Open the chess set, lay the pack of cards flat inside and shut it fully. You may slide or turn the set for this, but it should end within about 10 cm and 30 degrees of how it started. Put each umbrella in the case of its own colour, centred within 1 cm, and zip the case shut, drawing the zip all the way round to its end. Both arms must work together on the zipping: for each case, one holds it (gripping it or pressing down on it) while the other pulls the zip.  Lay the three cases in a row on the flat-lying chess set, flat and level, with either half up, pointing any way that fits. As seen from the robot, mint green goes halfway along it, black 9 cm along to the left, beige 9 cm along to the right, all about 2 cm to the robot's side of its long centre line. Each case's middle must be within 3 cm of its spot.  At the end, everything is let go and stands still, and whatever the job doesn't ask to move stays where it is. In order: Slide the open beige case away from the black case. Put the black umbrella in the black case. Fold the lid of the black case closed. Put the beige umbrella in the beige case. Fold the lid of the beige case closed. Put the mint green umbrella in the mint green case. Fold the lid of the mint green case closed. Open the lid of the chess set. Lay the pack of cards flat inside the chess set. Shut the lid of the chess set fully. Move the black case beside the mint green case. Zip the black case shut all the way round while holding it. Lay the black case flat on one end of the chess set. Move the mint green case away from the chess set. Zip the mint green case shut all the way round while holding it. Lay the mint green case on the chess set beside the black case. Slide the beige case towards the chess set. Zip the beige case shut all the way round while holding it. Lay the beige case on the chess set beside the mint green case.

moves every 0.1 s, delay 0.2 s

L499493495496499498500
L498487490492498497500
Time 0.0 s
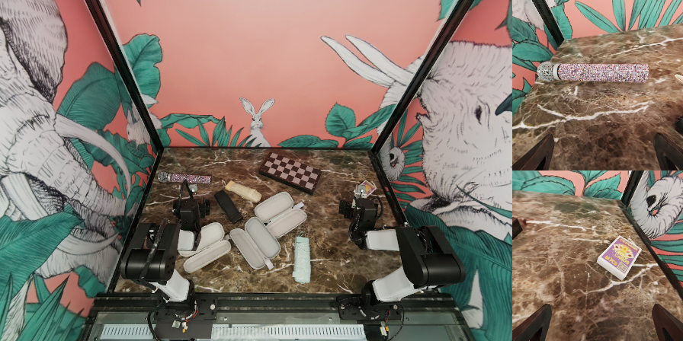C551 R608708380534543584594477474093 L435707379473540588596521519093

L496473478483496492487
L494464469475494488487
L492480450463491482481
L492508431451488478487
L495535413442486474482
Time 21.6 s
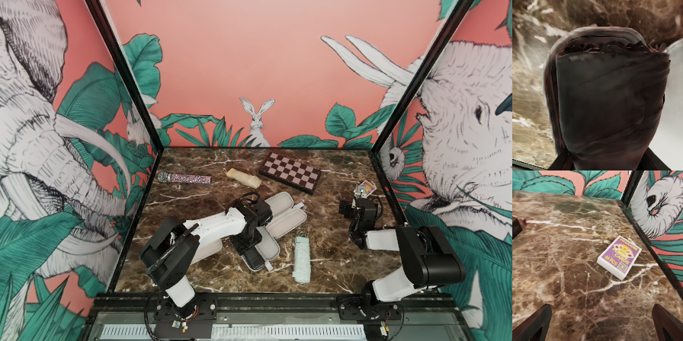C551 R608708380534543584594477474093 L493718331501600499581500559048

L498505500
L498505500
L498505500
L498505500
L499504500
L499504500
L499503500
L499503499
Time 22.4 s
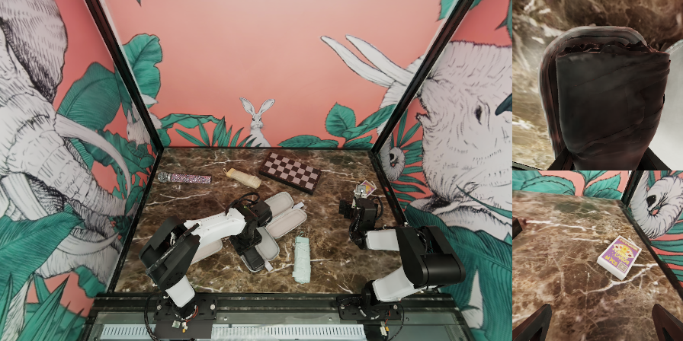C551 R608708380534543584594477474093 L492718331501600499582500558048

L499503499
L500503499
L499503500
L499503500
L499503500
L499503500
L499503499
L500502499
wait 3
L496507499
L493513497
L492516496
L492516496
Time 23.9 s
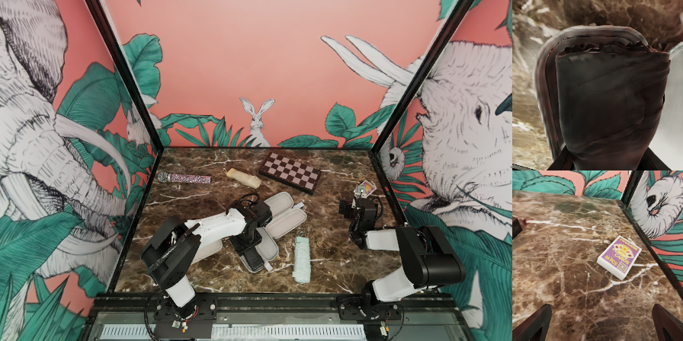C551 R608708380534543584594477474093 L492720330500600498582501558048

L496510500
L496508500
L496508500500500501514
L496508500500500501508
L496508500500500501507
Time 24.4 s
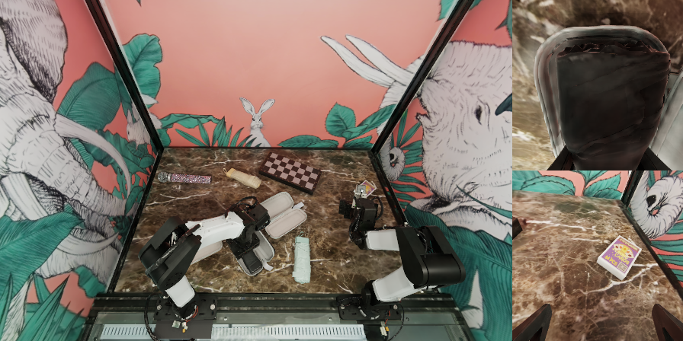C551 R608708380534543584594477474093 L491722329501600498582500557049

L497506501
L498505501
L498505501
L498505501
L498505501
L498505501
L498496501
L498487501
L498475501
L498462501
L499447500
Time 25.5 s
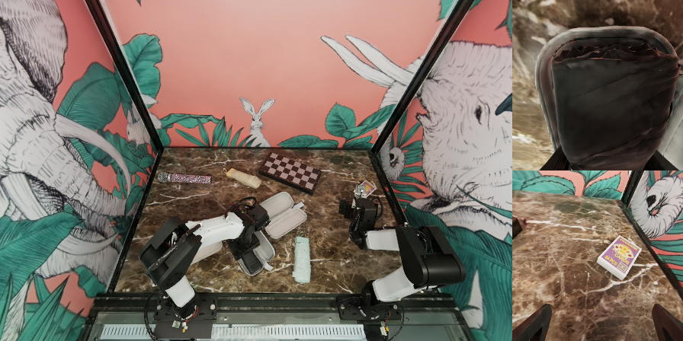C551 R608708380534543584594477474093 L490721329500600498582501557057

L498438499
L496442497
L493451494
L490467491498500503500
L491476491498500503500
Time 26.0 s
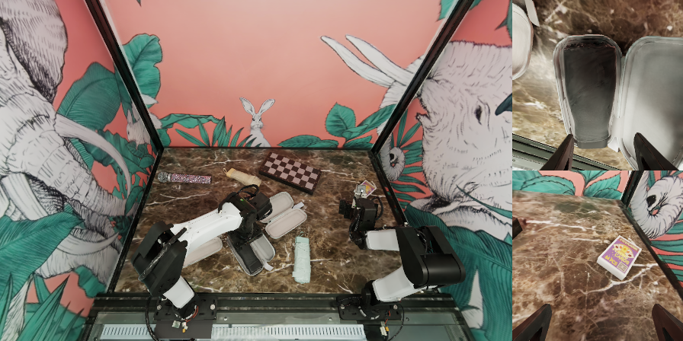C551 R608708380534543584594477474093 L492704331502600500582498557057

L493483493
L495485495
L497486498
L498487499
L499487499
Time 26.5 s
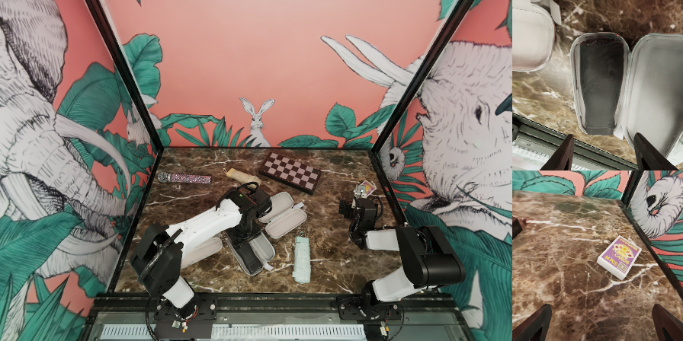C551 R608708380534543584594477474093 L490701329499600497582503557057

L499487500
L499487500
L499487500
L500487499
L500487500
L499489500
L498491500
L499492500
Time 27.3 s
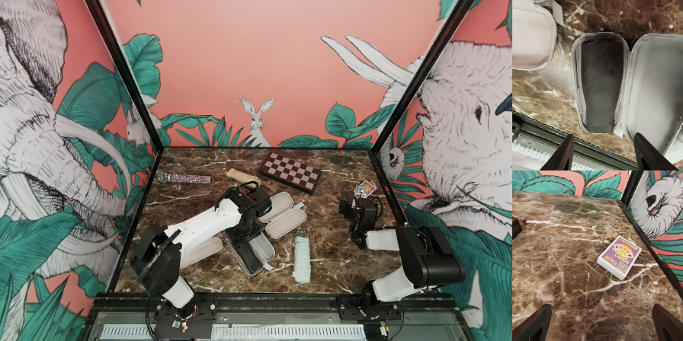C551 R608708380534543584594477474093 L490700330499600497582502557056

L499492500
L499492500
L499492500
L499492500
L499492500
L499493500
L499496500
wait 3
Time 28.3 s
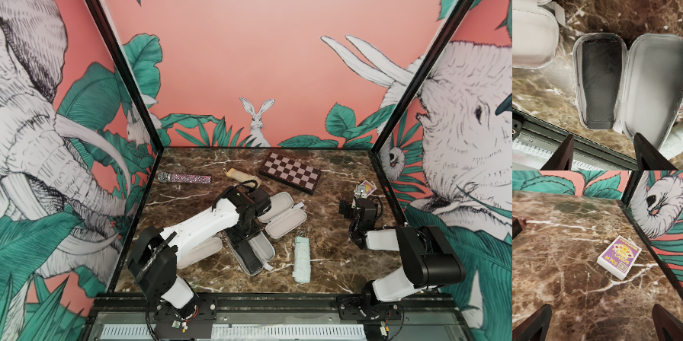C551 R608708380534543584594477474093 L490698329500600498582501557056

hold
L507497505500499500484
L515493509500499500484
L526491516500500500466
L533495518498500502474
L535498518497501503486
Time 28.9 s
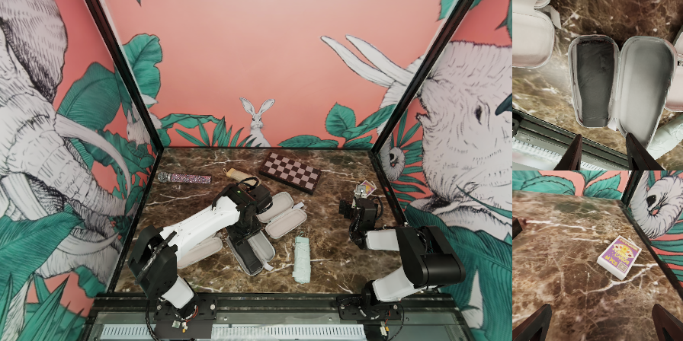C551 R608708380534543584594477474093 L494694333502600501582498557029

L535503517497500503490
L535507517497500503491
L535511517497500503500
L526512511497500503500
L518521507497500503496
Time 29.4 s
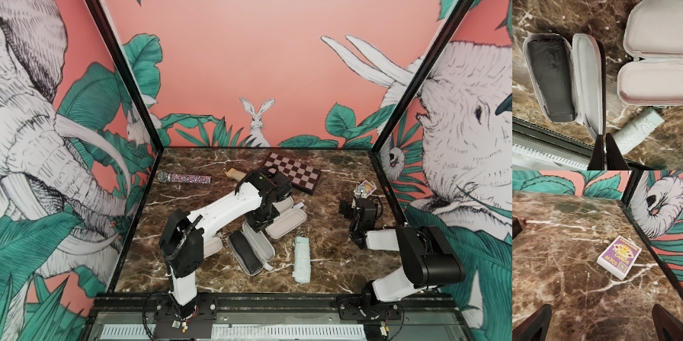C551 R608708380534543584594477474093 L510692342502600500583498556004

L514528504497500503500
L511538503498499502500
L510546503
L503545498
L498541496
